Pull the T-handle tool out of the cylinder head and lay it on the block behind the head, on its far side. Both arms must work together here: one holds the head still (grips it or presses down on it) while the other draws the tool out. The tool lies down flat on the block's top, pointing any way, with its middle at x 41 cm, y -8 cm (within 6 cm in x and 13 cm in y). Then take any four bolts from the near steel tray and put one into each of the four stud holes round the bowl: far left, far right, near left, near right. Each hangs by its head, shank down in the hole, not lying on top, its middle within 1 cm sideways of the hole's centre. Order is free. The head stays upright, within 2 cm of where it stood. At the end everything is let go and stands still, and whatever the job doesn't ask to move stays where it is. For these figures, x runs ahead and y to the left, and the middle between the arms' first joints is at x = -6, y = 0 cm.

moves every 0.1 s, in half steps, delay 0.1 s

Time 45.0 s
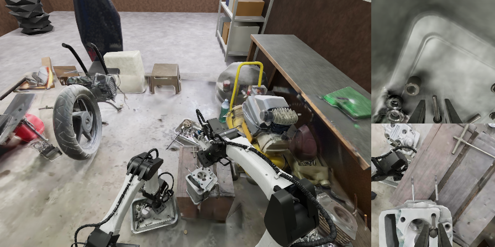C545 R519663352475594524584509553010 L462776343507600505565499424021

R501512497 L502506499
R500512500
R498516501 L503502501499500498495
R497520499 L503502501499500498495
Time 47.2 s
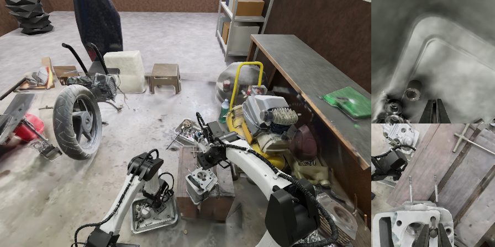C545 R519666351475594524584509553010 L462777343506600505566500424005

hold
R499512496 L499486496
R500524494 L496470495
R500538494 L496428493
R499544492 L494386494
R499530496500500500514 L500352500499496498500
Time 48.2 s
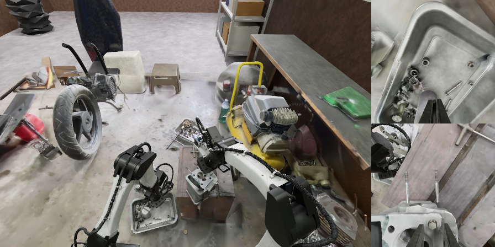C545 R519672350475594523584509553022 L463752345507600506569499427005

R497474505 L512378447456430500500
R490452501508498506500 L518374452455424498500
R482430496513496508500 L520368453455420498500
R464426470525492519500 L521364451453418499500
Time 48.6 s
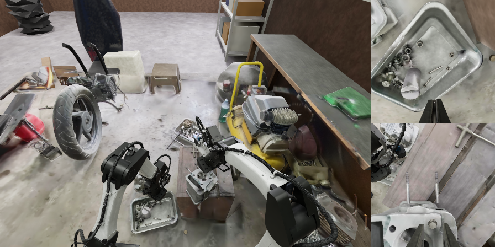C545 R519671350475594523584509553022 L464736342508599492587489452005

R450420445539488529500 L523362448451418498500
R440424428551486540500 L520362447451418498500
R430430431558484546500 L519362445451418498500
R423440446559486550500 L518360447451416500500
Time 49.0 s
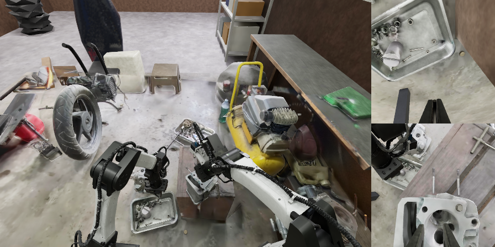C545 R513665339464587534579508561022 L468720338515596478598482489005

R419444455560486552500 L519360451451418500500
R422446463560488552500 L520360453453418499500
R428444467560490552500 L520360453453420499500
R432442472557494550500 L519358451453418499500
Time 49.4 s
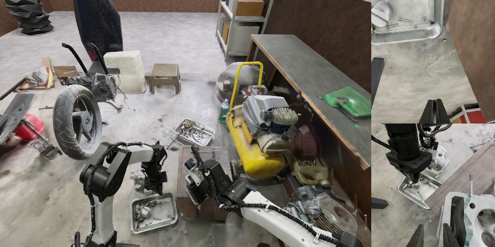C545 R503666326445571545569507572022 L471704335526591468595483528005

R433440478555496551500 L520356453453418497500
R434444486550498548500 L519364456455424498500
R438446491548500547500 L518372458457430498500
R441454507537502540500 L515398463463446498500
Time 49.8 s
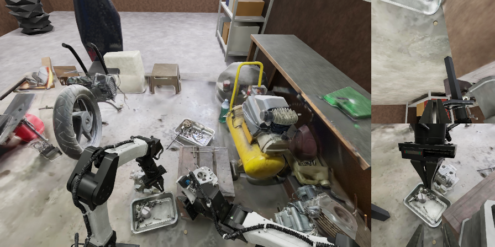C545 R494669317433553552562501579022 L474688331538585464579490561005

R444470517528506533500 L510418467472458497500
R457470523520508527500 L506438473480470498500
R467466520515506526500 L501450478487480498500
R480456517513506525500 L500456481490486497500
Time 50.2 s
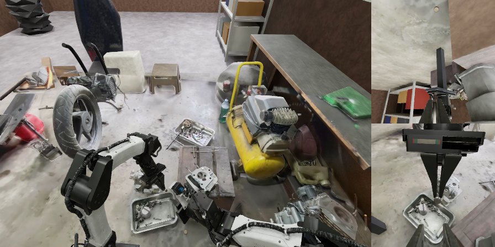C545 R487672317429544555561498579022 L476681328544581462567498574005

R487458513511504521500 L499460484494490496500
R494462508508504516500 L499462485496492495500
R496470506507504515500 L499462485497492497500
R497474505504504513500 L498468488497494497500
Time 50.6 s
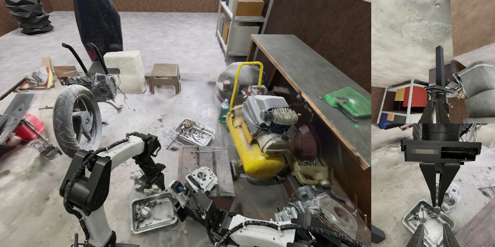C545 R485670319428539557562499579022 L476679328546580462565500576005

R497474503504504513500 L499478490
R497478503504502511500 L499492496
R498482501503502508500
R499488503
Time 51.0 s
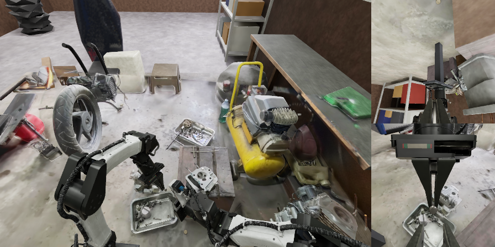C545 R485668319427535559563500578022 L476676326547579461563500578005

R500492500
R500494500
R500496500
R500496500
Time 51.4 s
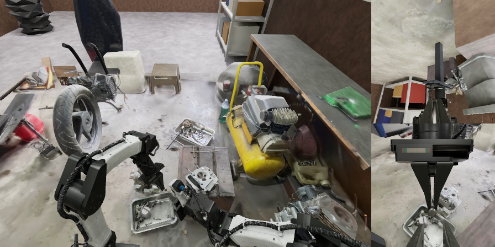C545 R485667319427534559563500578022 L476676326548579461563500578005

R500496500
R500496500
R500496500
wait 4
R492504507
R485506511502498499500
R480508515
